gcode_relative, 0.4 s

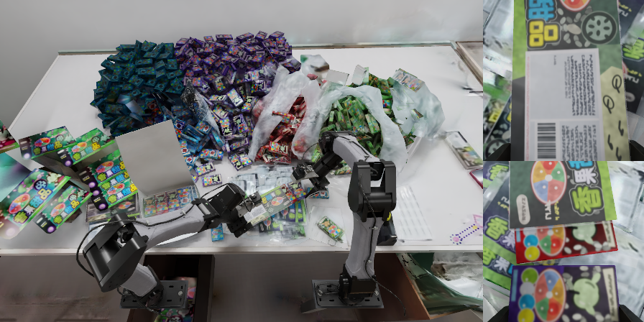R 356 -205 56, -25 53 -81, 92 40 -2, 80. L 242 17 60, 28 -45 -85, -89 -46 -5, 86. Camera -96 4 917, 56 2 -83, 0 -100 -3

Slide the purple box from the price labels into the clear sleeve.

T1 G91 G1 X-3.4 Y10.5 Z0.4 A-0.1 B0.2 C1.5 S76.3
T2 G91 G1 X-0.2 Y0.3 Z-0.3 A0.0 B0.0 C0.0 S75.3
